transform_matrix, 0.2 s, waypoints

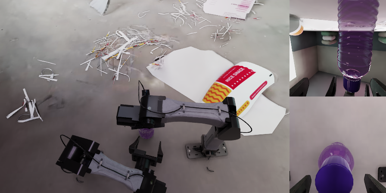R 104 -23 212, 36 0 -93, 0 -100 0, 83. L 27 -25 150, 92 -31 -23, 32 95 -1, 92. Camera -165 -10 898, 49 -1 -87, -7 -100 -2
right matrix: 0.934 0.002 0.358 0.104 0.001 -1.000 0.003 -0.023 0.358 -0.002 -0.934 0.212; gripper: 0.083
left matrix: -0.222 0.317 0.922 0.027 0.065 0.948 -0.311 -0.025 -0.973 -0.009 -0.231 0.150; gripper: 0.092

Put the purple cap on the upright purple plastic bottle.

right matrix: 0.888 0.052 0.457 0.102 0.036 -0.998 0.044 -0.023 0.458 -0.022 -0.889 0.242
left matrix: -0.268 0.333 0.904 0.013 0.100 0.943 -0.318 -0.024 -0.958 0.005 -0.286 0.139
